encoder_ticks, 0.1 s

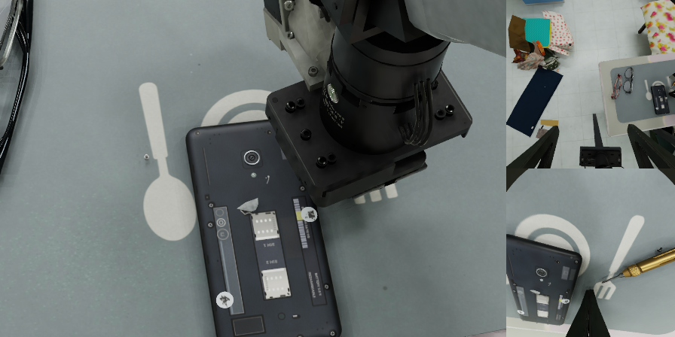R joints 24 114 75 -52 0 1, 319 -118 16, -2 -1 -100, 40 -92 0, 2. L joints 14 77 98 -83 6 10, 278 311 308, 47 1 -88, 3 -100 1, 92. Camera 6 1 682, 43 -8 -90, -4 -100 7
2323,3344,2901,1451,2047,2054,2,2206,2926,3158,1105,2116,2167,92

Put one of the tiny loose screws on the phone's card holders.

2326,3316,2882,1460,2061,2057,0,2206,2926,3158,1105,2116,2167,92
